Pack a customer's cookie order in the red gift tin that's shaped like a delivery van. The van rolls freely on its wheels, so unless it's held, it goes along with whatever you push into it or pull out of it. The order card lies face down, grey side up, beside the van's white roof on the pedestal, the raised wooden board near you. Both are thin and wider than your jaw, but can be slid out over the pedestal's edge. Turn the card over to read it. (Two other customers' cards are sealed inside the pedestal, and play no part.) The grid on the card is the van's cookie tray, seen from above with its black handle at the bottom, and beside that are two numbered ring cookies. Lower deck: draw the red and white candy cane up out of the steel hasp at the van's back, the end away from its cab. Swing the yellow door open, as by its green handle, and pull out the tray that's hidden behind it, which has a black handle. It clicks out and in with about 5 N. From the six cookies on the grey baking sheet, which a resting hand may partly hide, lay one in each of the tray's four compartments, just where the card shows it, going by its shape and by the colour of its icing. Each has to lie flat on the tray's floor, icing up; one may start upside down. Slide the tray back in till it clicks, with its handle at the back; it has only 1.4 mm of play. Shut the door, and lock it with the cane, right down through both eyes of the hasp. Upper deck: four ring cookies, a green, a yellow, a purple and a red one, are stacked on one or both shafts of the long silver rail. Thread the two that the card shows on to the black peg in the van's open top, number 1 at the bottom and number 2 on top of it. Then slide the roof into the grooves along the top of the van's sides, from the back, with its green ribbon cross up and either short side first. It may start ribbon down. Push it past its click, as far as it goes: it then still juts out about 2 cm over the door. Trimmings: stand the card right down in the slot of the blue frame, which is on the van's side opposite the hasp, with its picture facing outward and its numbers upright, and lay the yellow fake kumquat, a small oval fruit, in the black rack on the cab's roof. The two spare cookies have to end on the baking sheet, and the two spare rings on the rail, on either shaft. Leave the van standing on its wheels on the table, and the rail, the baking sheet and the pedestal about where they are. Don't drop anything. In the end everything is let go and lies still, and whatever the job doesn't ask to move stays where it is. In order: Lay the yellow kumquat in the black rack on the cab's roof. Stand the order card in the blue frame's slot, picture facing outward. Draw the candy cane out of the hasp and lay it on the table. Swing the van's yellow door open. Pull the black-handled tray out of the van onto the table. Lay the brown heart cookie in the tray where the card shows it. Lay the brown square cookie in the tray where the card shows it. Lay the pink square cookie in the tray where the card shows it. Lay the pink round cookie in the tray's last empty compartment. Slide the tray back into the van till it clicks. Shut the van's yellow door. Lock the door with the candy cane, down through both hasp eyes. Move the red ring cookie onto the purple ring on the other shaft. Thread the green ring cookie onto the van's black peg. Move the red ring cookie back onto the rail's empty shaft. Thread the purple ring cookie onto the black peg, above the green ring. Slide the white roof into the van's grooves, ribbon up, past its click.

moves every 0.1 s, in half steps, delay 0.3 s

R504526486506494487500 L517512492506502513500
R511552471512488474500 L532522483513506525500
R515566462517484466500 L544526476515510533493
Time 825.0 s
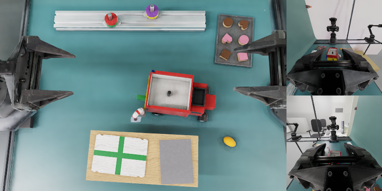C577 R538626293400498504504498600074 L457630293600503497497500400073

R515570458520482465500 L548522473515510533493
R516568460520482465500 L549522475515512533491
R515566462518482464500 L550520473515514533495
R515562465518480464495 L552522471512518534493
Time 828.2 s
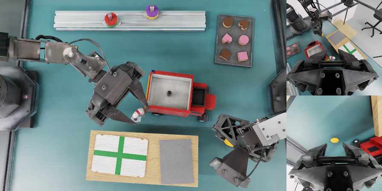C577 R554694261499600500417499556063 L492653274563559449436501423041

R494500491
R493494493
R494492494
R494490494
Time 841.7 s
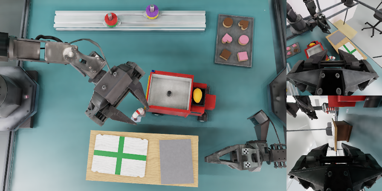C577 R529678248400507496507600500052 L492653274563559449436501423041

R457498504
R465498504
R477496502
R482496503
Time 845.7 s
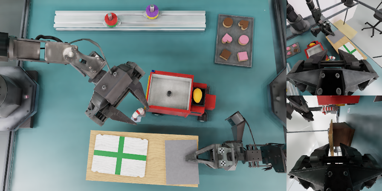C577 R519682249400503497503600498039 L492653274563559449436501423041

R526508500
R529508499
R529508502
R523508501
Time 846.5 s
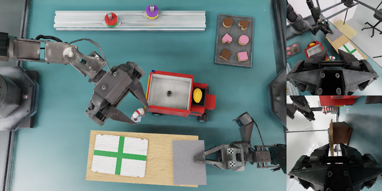C577 R523682248400503497503600498039 L492653274563559449436501423041

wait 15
R501502503
hold
R507504500
R512502500
R513502499
R514504500
R517504499
R517504499
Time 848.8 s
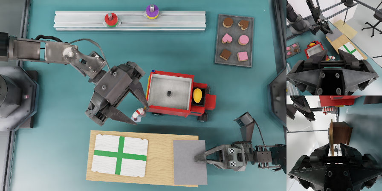C577 R524682248400503497503600498039 L492653274563559449436501423041

R512506500
R508504498
R506504499
R504504498
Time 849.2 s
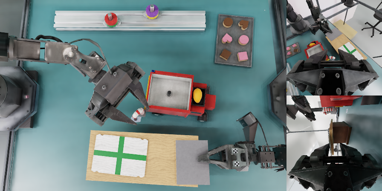C577 R526682248400503497503600498039 L492653274563559449436501423041

R500500500500500500500
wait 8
R503488502
R506476502501502503500
R512468503500506507500
R517460504499508513500
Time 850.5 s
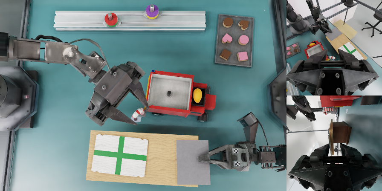C577 R526682248400503497503600498039 L492653274563559449436501423041

R512468503500506512500
R504476500499504509500
R499484502498502506500
R497484501
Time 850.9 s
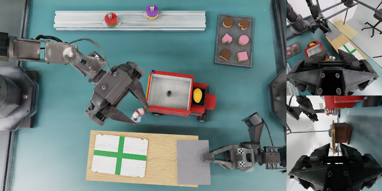C577 R529680249400501500501600498038 L492653274563559449436501423041

R498486499500502504462
R497486501498502503462
R498488499498500503476
R498492499
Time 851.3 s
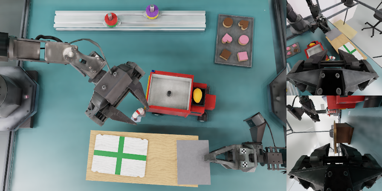C577 R529679249400500501500600499032 L492653274563559449436501423041

hold
hold
hold
R506472499502500501499
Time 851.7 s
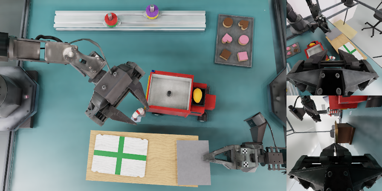C577 R529677249400498501498600498002 L492653274563559449436501423041

R510446499506500502499
R505442496521502504499
R500452493535500505499
R492468490542500505499
R488476490543500506499
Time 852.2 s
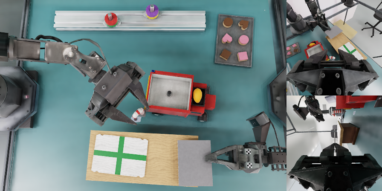C577 R529671249400497502497600501002 L492653274563559449436501423041

R485482490543502506499
R480482490543504506499
R479478489542504508499
R480478487541504510499
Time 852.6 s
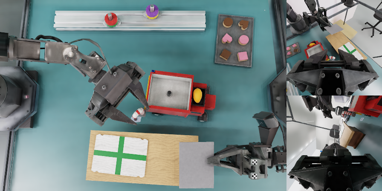C577 R529665248400493500494595531002 L492653274563559449436501423041

R479478489541504510499
R480478487541504510499
R479480489541506510499
R479478489541506510499
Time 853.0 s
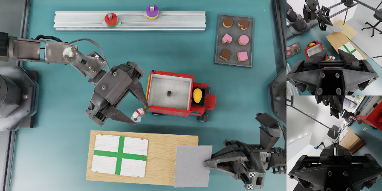C577 R526662246401489500491582556002 L492653274563559449436501423041

R478478486541506510499
R479480489542506508499
R479480489542508508499
R479480489541508510499
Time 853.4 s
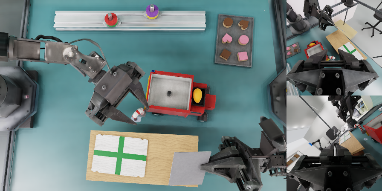C577 R524659245401485499489566575002 L492653274563559449436501423041

R479478489538508510499
R479478489540508509499
R479482489541510507499
R478480486540510509499
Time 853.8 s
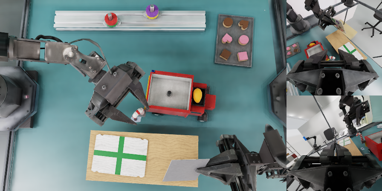C577 R521655243402480499491539592002 L492653274563559449436501423041

R478480486538510510499
R477480488538510510499
R482488491525506506499
R487496494510504504499
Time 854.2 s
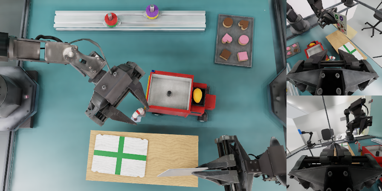C577 R519652242403476499495516599002 L492653274563559449436501423041

R492502495
R493502496
R492502497
R492502497
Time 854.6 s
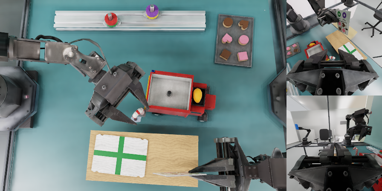C577 R517650241404473499498501600002 L492653274563559449436501423041

R494500498
R496502500
hold
hold
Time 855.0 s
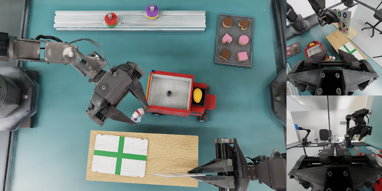C577 R516650241404473499499501600002 L492653274563559449436501423041

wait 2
R499494509497496486499 L470508502497508498500
R499488521494492475499 L440516502496516495500
R499480528494492472499 L432516506493516496500
R500478533496492473499 L426516508493516496505
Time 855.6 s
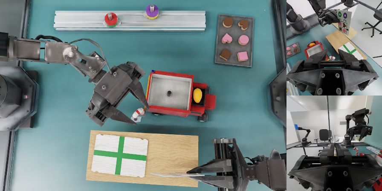C577 R516650241403475498498502600002 L491654273562558448435501424041

R502480534495492471499 L420520506493516496505
R503482533496492473499 L427518503492516497500
R502484534496490473499 L426520505490516496500
R500484540496490473499 L420522503490518496500
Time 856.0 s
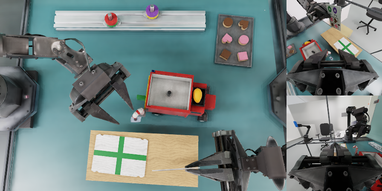C577 R515647245401492494494507600002 L479656274558555439427503432045

R501486539497492475499 L424522504492516497500
R500486548498490473499 L454514502494510501500
R500486552500488469499 L477510499496504502500
R496484566503490466499 L491508499
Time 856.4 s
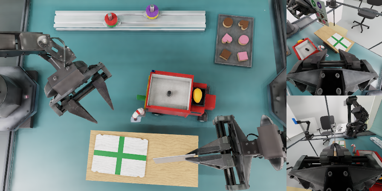C577 R514644251401505490491512599002 L468659275553551433420503440045

R494482569504492464499 L493508500
R492482573505494463499 L494508501
R491486577505496463499 L494508501
R494488551503496476499 L496506500
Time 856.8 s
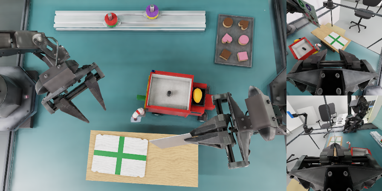C577 R513643262405528484488514598002 L464660275551550430419502442045

R494490551504496474499
R492490557506496468499
R492490550506498475499
R491496556506500473499
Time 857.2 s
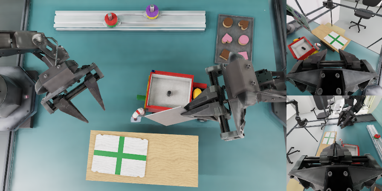C577 R512642273412544483488514598002 L464660275551550430419502442045

R491496556505498465499
R490500567504498457499
R491502570503498454499
R492504561502500456499
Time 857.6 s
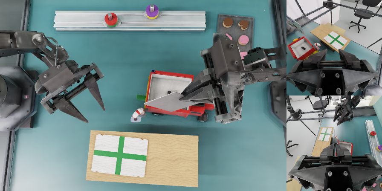C577 R512642282421560484489511599002 L464660275551550430419502442045

R493504555502502456499
R492510550504506457499
R493512545504508457499
R495514542505510458499
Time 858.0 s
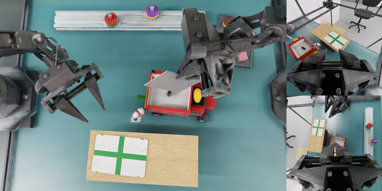C577 R511644295443581486492512599002 L464661275551550430419501442045

R496514540507512459499
R495514537509514460499
R496512536509514463499
R496508521506510475499
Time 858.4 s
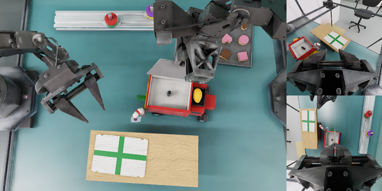C577 R511648304466594492502509600002 L464661275551550430419501442045

R496510507504506486499
R495512497503504492499
R494514494503502492499
R494512491502500494499
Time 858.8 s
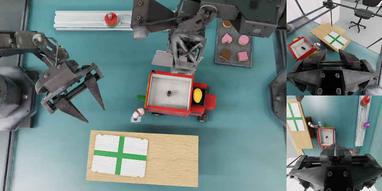C577 R511651309482598498510504599002 L464661275551550430419501442045

R495510490503500495499
R495510490
R495510490500500496499
R495508490500500496499
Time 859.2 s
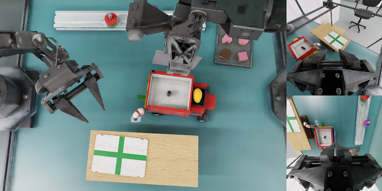C577 R511655310488599501514501599002 L464661275551550430419501442045

R496504491
R496496488
R496492488
R495492490
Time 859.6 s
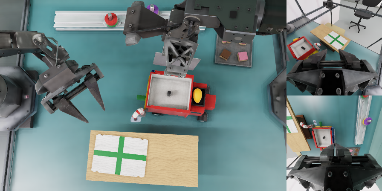C577 R511657311491600502515499599002 L464661275551550430419501442045

R495492490
R496492491
R496494491
R498494492
R499496497
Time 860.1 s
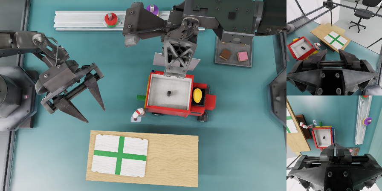C577 R510657310491600502514499599002 L464661275551550430419501442045

hold
hold
hold
R499502497
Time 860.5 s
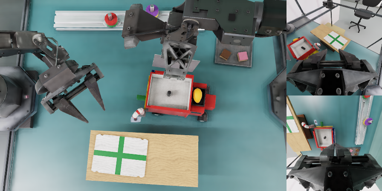C577 R510657309491600502514500599002 L464661275551550430419501442045

R498506492
R498508492
R500514493
R502520497
R504522498
R507518497
R506516499
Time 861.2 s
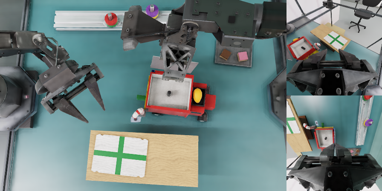C577 R509657308489599502514500599002 L464661275551550430419501442045

R507514500
R506514499
R506514499
R506514499
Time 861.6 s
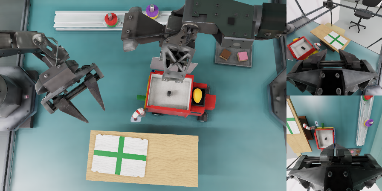C577 R509658308489599502514500599002 L464661275551550430419501442045

R506510499
R506508499
R503504499
hold
hold
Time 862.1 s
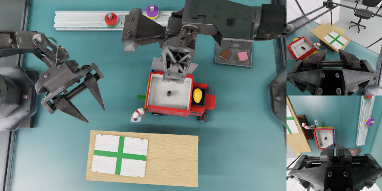C577 R509659308490600502514500599002 L464661275551550430419501442045

hold
R500506500
R500512500
R500512500
R500514500
R498514499
R500514500
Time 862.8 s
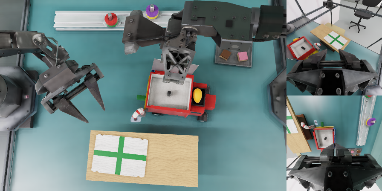C577 R510661308491600502514500599002 L464661275551550430419501442045

R504512498
R507512497499500497499
R506508499
R501508498499502494499
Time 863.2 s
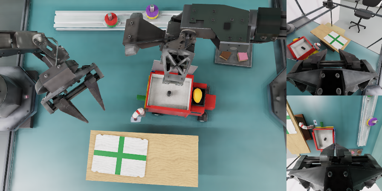C577 R510663308491600502514500599002 L464661275551550430419501442045

R498512499498502492499
R497510498498500492499
R491504499499500494499
R487502501500500496499
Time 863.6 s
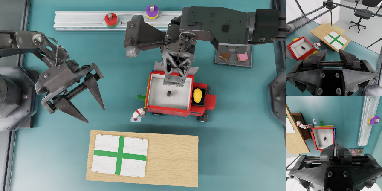C577 R511666307495600501515500599002 L464661275551550430419501442045

R487502501
R490502501
R492504502
R493504500
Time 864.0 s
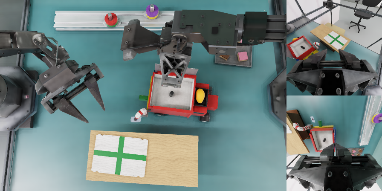C577 R511668307500600500514500599002 L464661275551550430419501442045

R494508501
R496512500
R499512502
R498512499
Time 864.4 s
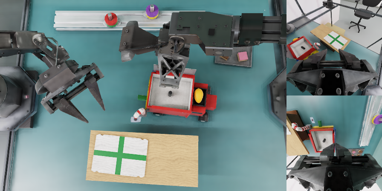C577 R509669307499600501514499599002 L464661275551550430419501442045

R499514497
R500512500
R500514500
R500514500
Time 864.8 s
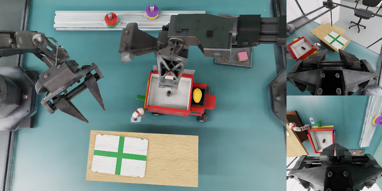C577 R509672307499600501514499599002 L464661275551550430419501442045

R498512499
R500508500
R500500500
hold
